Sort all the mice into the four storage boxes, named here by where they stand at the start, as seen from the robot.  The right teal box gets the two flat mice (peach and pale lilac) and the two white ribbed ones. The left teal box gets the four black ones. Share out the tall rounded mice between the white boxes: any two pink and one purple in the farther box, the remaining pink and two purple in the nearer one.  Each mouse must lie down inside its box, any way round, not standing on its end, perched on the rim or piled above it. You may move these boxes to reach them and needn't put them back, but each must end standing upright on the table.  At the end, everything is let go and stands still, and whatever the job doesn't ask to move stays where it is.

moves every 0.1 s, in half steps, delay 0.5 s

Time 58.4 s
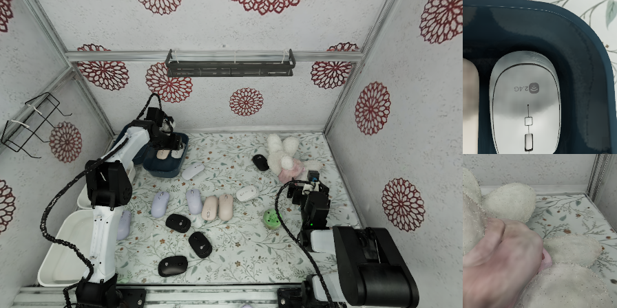C550 R569670359519524595598495482091 L432676411526586544596481481068

L481468358514488513500
L480468357514486513500
L476476354512486513500
L475490352510484514500
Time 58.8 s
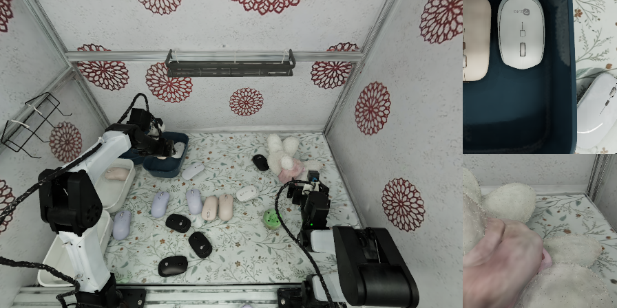C550 R569670359519524595598495482091 L429668385522588543597484484083

L471502350508484513500
L472528372504484514500
L472550393502484513500
L474562440500486513500
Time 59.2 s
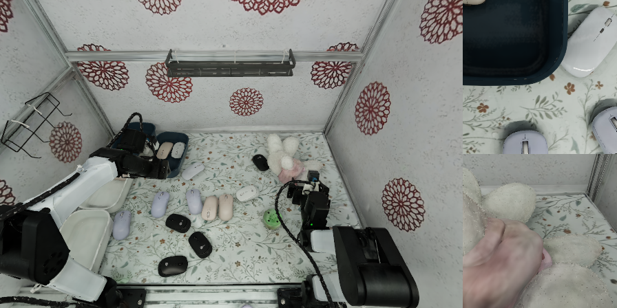C550 R569670359519524595598495482091 L428665360516587546598489486083

L479564476501488509500
L484534503506492506500
L488514511509494503500
L489502507508496503500
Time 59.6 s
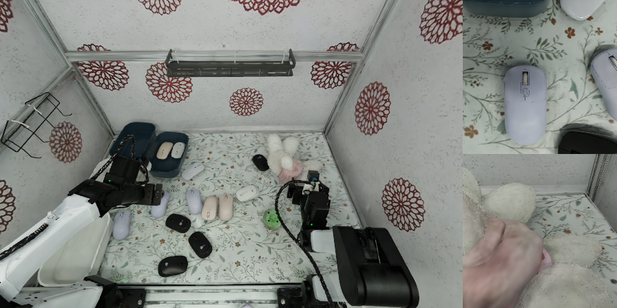C550 R569670359519524595598495482091 L427666338510586549599494490083

L489502502505496504500
L490504499503496503500
L489506496503496503500
L489506496503496503500
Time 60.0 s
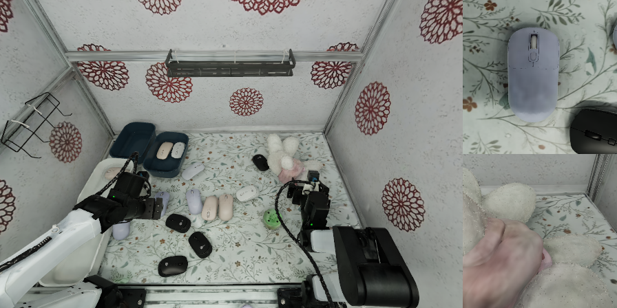C550 R569670359519524595598495482091 L425674335507588548600497493083

L489506496502496505500
L489506496502496505500
L489506496502498505500
L489506496502496505500
L489506496502498505500
L489506496502498505500
L487506495502496505500
L489506496502498505500
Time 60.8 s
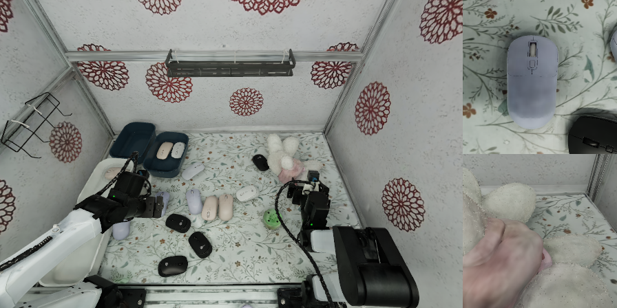C550 R569670359519524595598495482091 L425674335506587549600496494083

L489506496
L489506496
L489506496
L489506496
L489504496
L492500497
L496496499
L498494499
L498496499
L498496499
L498496499
L500514519
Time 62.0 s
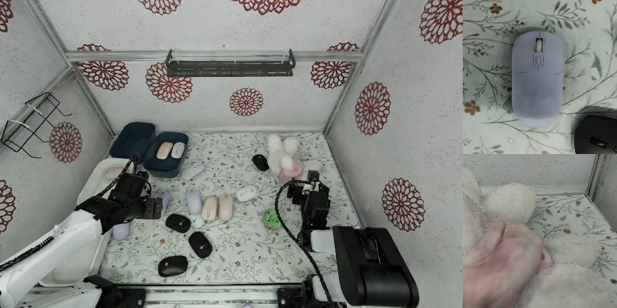C550 R569670359519524595598495482091 L424675335504587549600498494083

L499534540503502499500
L501556558502504501500
L502564562502508501500
L508540549505510498500
L508532543508508496500
L509530535508508496500
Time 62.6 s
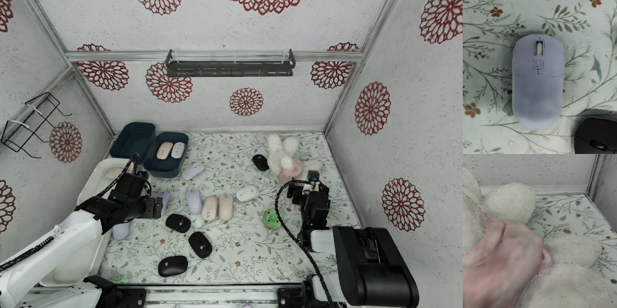C550 R569670359519524595598495482091 L424676337504587549600498495083

L509540529505506498500
L505538521503506497500
L506530519503504497500
L505522517505504498500
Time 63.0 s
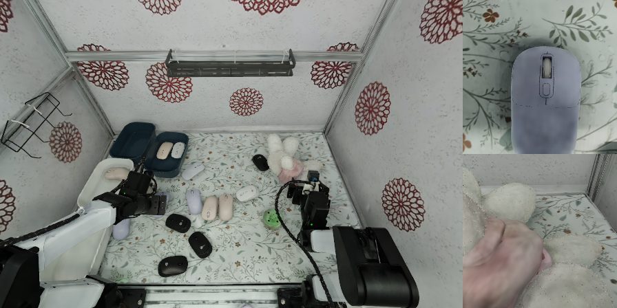C550 R569670359519524595598495482091 L424686344504588548600499494083

L506520515503504497500
L504520508
L504520508
L504520508
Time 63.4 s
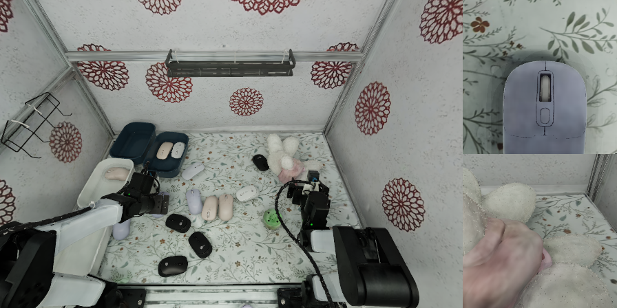C550 R569670359519524595598495482091 L424692347504587549600499493083

L502522505
L503516503
L502510501
L502506501
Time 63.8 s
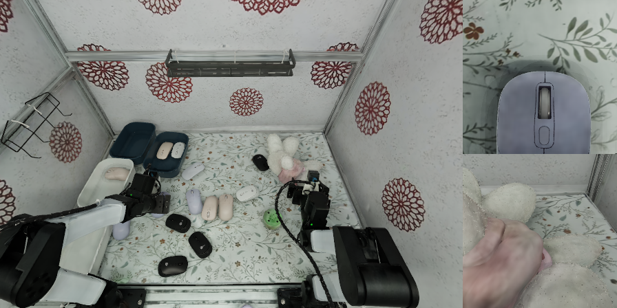C550 R569670359519524595598495482091 L424695349504586550600499493083

L502506501
L501506498
L501508498
L501508496
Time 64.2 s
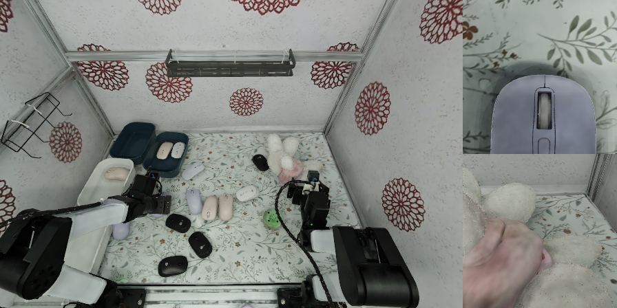C550 R569670359519524595598495482091 L424697349505586550600499493083

L501508496
L501506496
L501508496
L501508496
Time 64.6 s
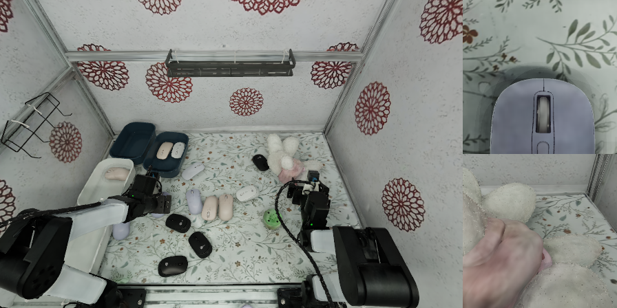C550 R569670359519524595598495482091 L424697350505586551600499493083

L501508496
L501508496
L501508496
L499506496
L499504497
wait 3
L502500501500500500461
L500500500500500500461
L500500500500500500479
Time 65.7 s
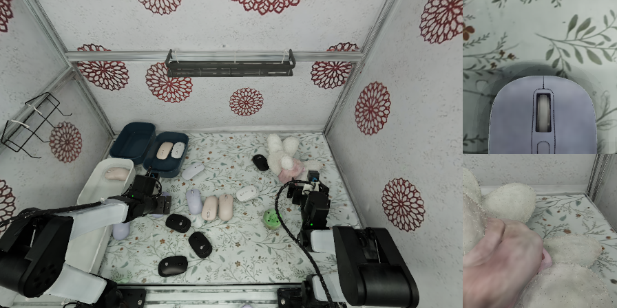C550 R569670359519524595598495482091 L424697349506586550600498492083

L500500500500500500487
L500500500500500500487
L500500500500500500487
L499472496
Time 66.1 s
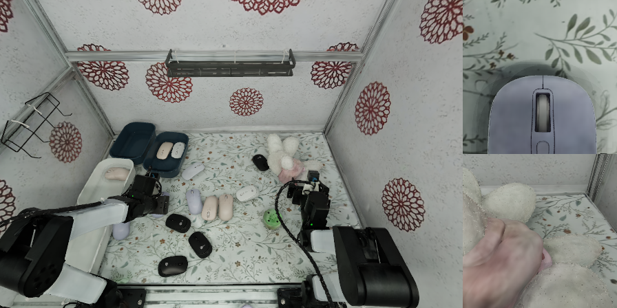C550 R569670359519524595598495482091 L424697349506587550600498491058

L499444491
L498396480
L500352481
L489332483504490499490
L476338473500478500490
L447392477491454501490
L422434488487434502490
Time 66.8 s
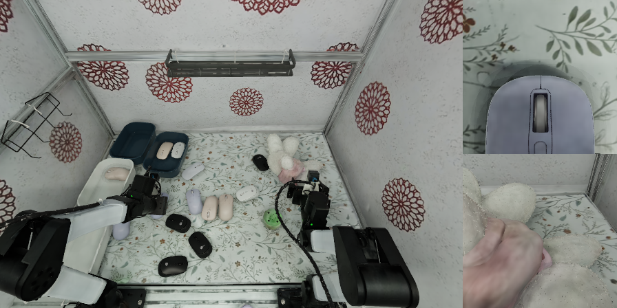C550 R569670359519524595598495482091 L424694347505588548600499491058

L401468506489418501490
L394482518491410501490
L397484528496406501490
L401480535499406502490
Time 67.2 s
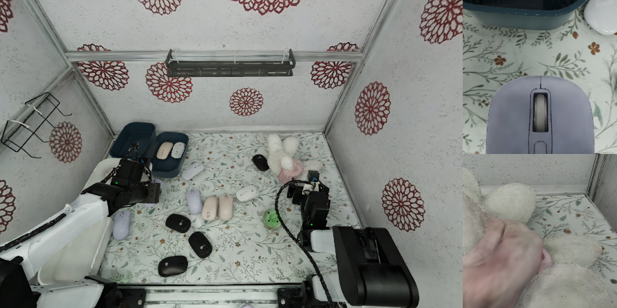C550 R569670359519524595598495482091 L423668348505584554600496497058

L400478537504406501490
L399478535505406504490
L400482531505404504490
L401482529502404505490
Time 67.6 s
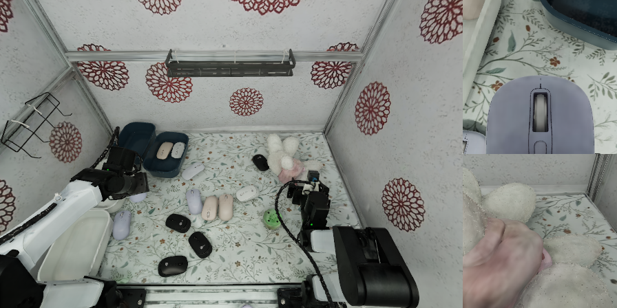C550 R569670359519524595598495482091 L409666351485588545593498536058

L402488525502406505490
L404492522500408506490
L412500510500418506490
L422506505497426508490
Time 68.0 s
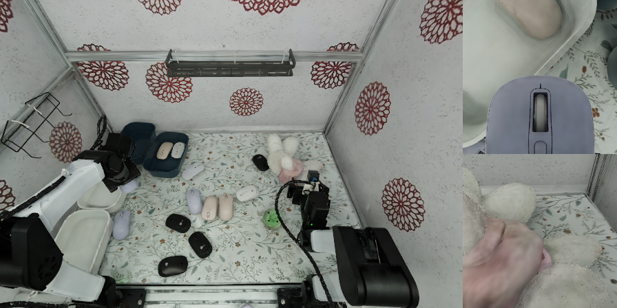C550 R569670359519524595598495482091 L395666359467588534569498573058

L441514492497444508490
L457520489495458507490
L474510483495474507490
L484496486497484508490
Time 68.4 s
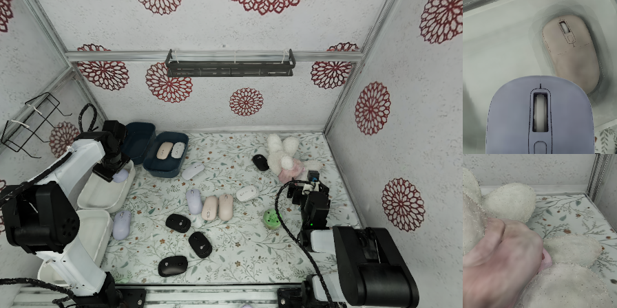C550 R569670359519524595598495482091 L381667368457588518532496595058

L488484487499490510490
L489480490499492510490
L489480490497494509490
L491482490497494509490
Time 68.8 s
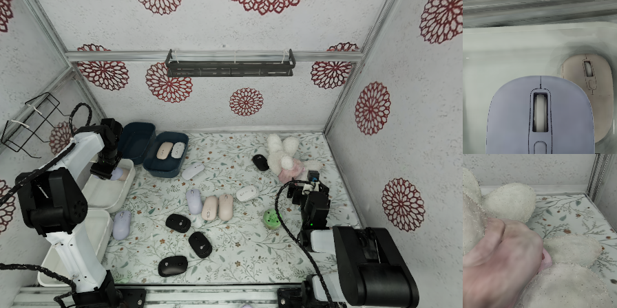C550 R569670359519524595598495482091 L375673369455589507510497599058

L491482489497496509490
L491482489497496509490
L491482489497496508490
L491484489497496508490
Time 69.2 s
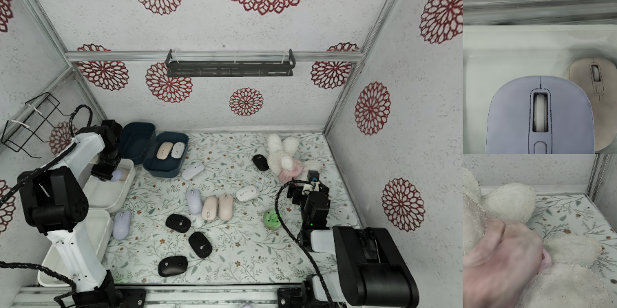C550 R569670359519524595598495482091 L374673368454589507508497600058

L491484489497496508490
L491482489497496508490
L491482489497496508490
L491484489497496508490
L491484489497496508490
L491484489497496508490
L491484489497496508490
L491482489497496508490
L491484489497496508490
L494484492498496506490
L496486494
L495486496
L497486497
L497486497
L496486499
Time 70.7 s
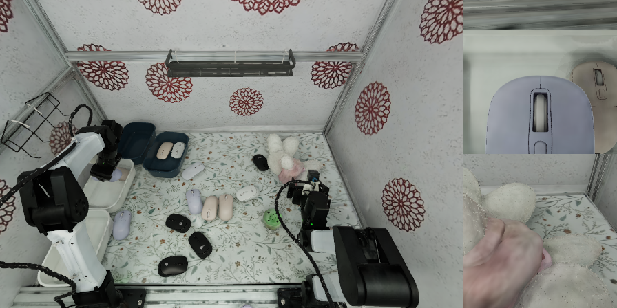C550 R569670359519524595598495482091 L374673368453588505507498600058

L492512499
L487538500499500502490
L481566500
L479580499497502501490
L484562503
L489556509
L490548509
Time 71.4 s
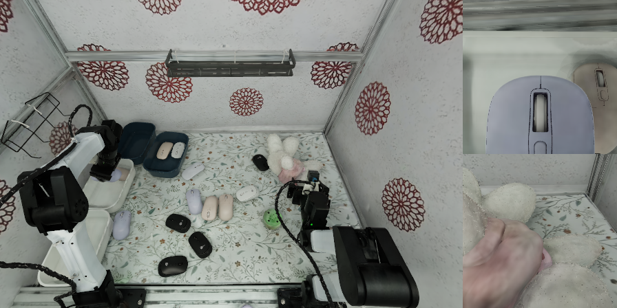C550 R569670359519524595598495482091 L373674368452588506506497600058

L491550507
L491548501
L491542501
L494534500
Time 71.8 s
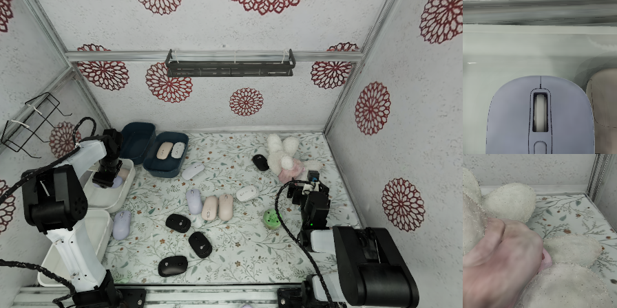C550 R569670359519524595598495482091 L371684367452588504505498600058

L496530501
L494530498
L495530496
L496530494
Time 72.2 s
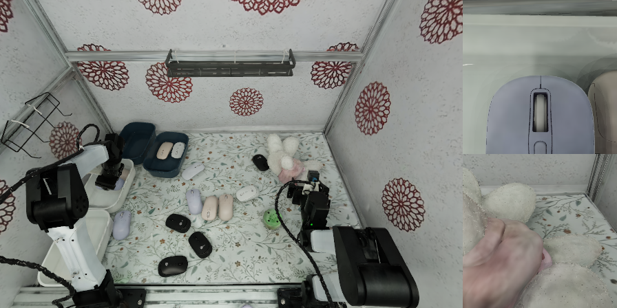C550 R569670359519524595598495482091 L370690367452588505506497600058

L496528492
L498522493
L498516493
L498512493
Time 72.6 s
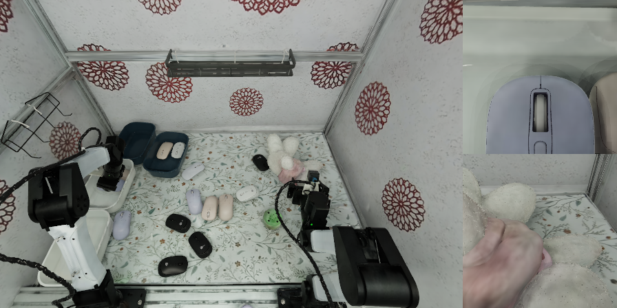C550 R569670359519524595598495482091 L369693368452588506506496600058

L496512492
L497512490
L499512491
L499510491
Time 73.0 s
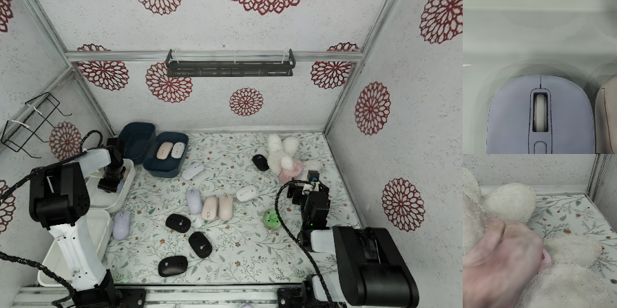C550 R569670359519524595598495482091 L369695368452588506506496600058

L500508494
L500508494
L500508494
L500508494
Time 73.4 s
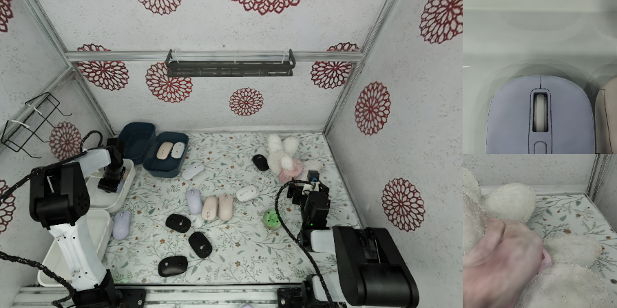C550 R569670359519524595598495482091 L369695368452588506506497600058

L500508494
L499508496
L499506496
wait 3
L498500499500500500514
L498500499500500500509
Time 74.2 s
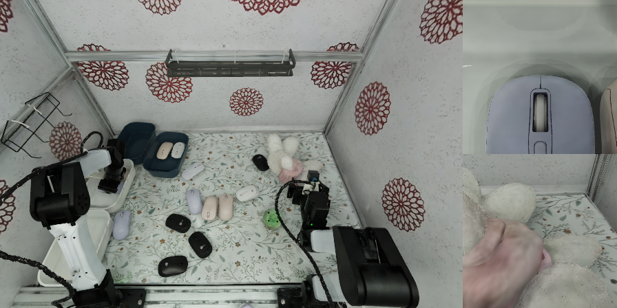C550 R569670359519524595598495482091 L369696368452588505507498600058

L500500500500500500506
L501500498
hold
hold
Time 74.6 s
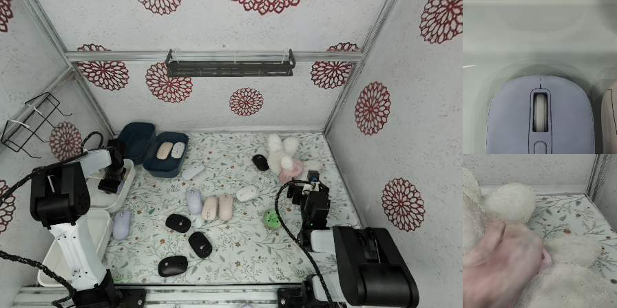C550 R569670359519524595598495482091 L369696368452588505507498600060

hold
L504466499
L509434499
L518380498
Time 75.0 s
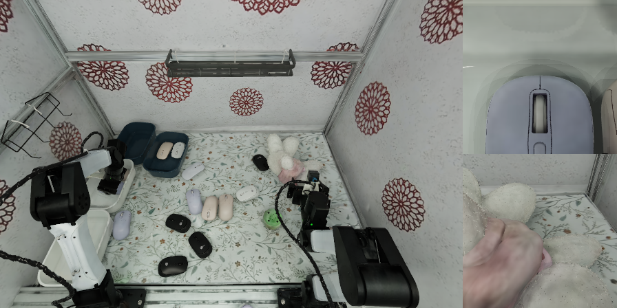C550 R569670359519524595598495482091 L369697367452588505507498600067

L524330504
L557312494507510498510
L590320478505518493510
L633376451496538488506
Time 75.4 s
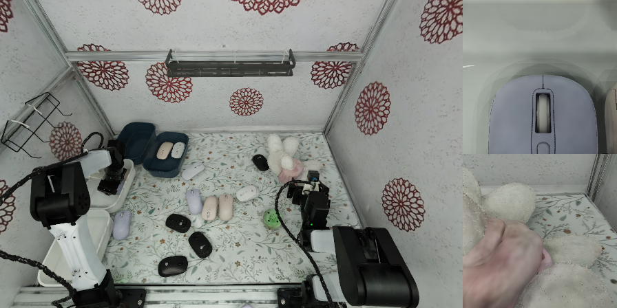C550 R569670359519524595598495482091 L369696366452588503507500600067

L662426442491552482500
L678466437489564477500
L682484440487570476500
L682488447488572475500
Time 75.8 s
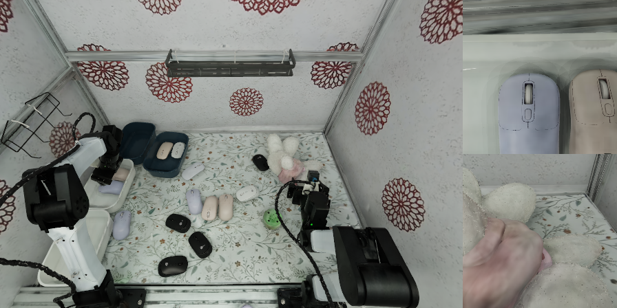C550 R569670359519524595598495482091 L374673369452587509512497599076

L680488450490572475500
L681486448487572476500
L682486447487572476500
L680490446484572478500
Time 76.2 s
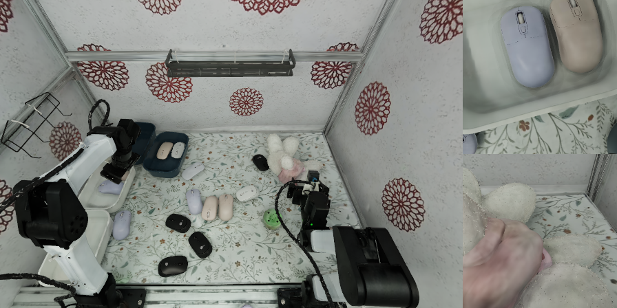C550 R569670359519524595598495482091 L400665361461591517541500591076

L677490447482572479500
L656508459483562481500
L634534468484554486500
L586554479487536489500
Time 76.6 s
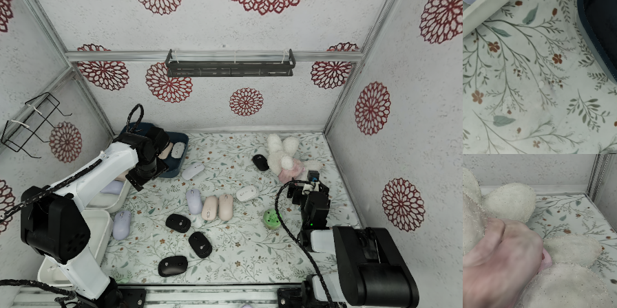C550 R569670359519524595598495482091 L429666354477595522573501569076

L553554493491522490500
L528534499497510490500
L521516501499506491500
L519504500499504491500
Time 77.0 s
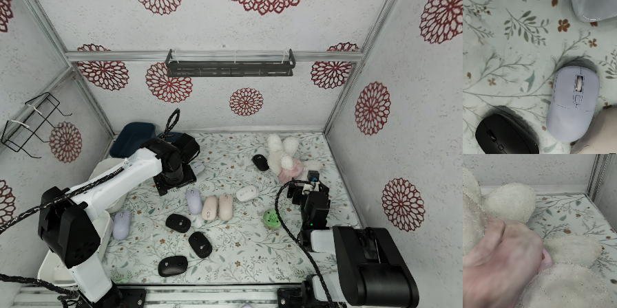C550 R569670359519524595598495482091 L453668347490597521592501539076

L518498498499502491500
L517498495498502493500
L515498494496502492500
L513498494496502492500
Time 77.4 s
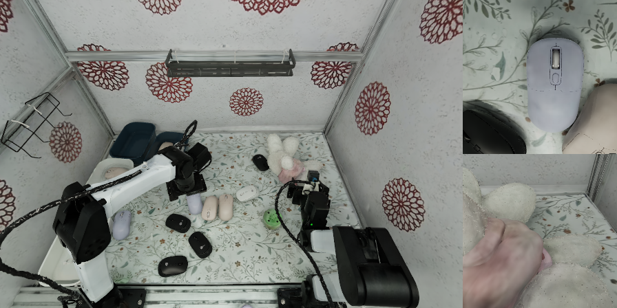C550 R569670359519524595598495482091 L458675346492598518595501532076

L513498494496502492500
L513498494498502493500
L513498494498500495500
L513498494498500495500
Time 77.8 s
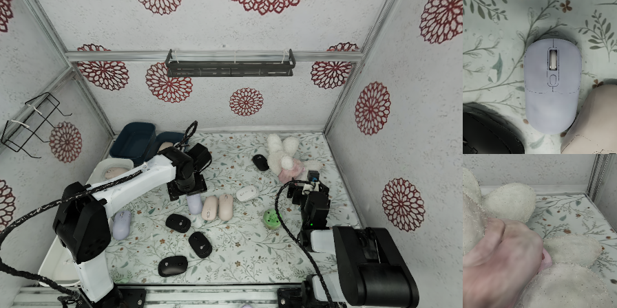C550 R569670359519524595598495482091 L458675347493598518595501531076

L512498496498500495500
L512498496498500493500
L511498498498500493500
L512498496498500493500
L513498494498500495500
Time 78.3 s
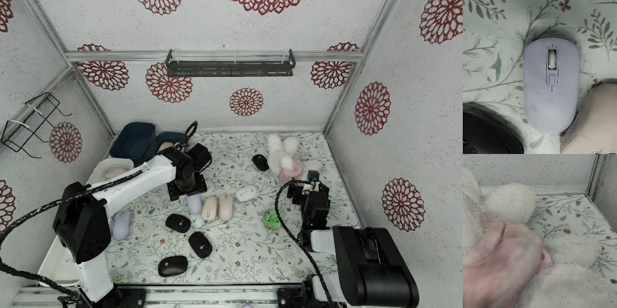C550 R569670359519524595598495482091 L458675347494598518595500531076

L513498494498500495500
L513498494498500495500
L512498496498500495500
L512498496498500493500
L510498497498500493500
L510498497498500495500
L510498495
L510498495
L510498497
L506524513
L502550526
L502552524
L498562525
L501556522
L504556520502504494500
L502546518502502494500
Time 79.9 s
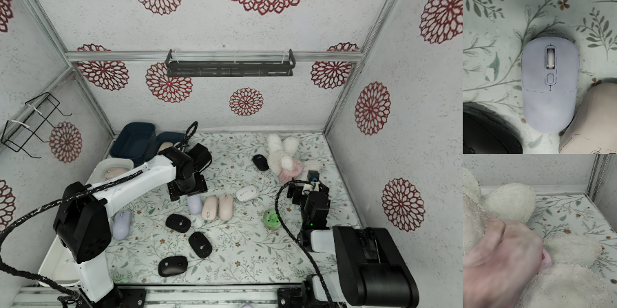C550 R569670359519524595598495482091 L459677348494598518595500531076

L506538515502502494500
L506530513502502494500
L507528509
L504526506
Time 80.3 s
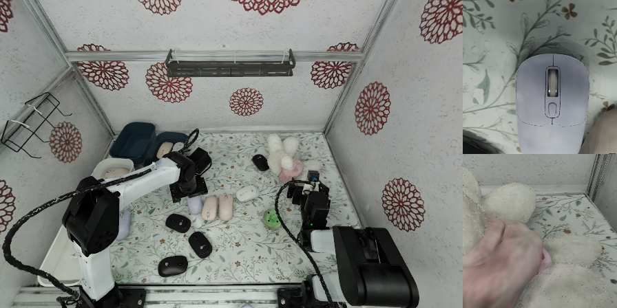C550 R569670359519524595598495482091 L457687350494598517595501531076

L502524505
L501522504
L501522504
L501524503
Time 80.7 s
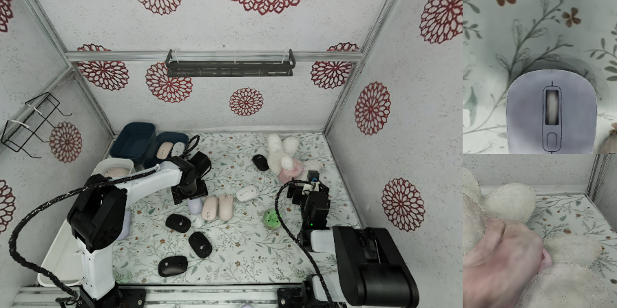C550 R569670359519524595598495482091 L458692352495598518595500531076

L501518503
L502512501
L500506500
hold
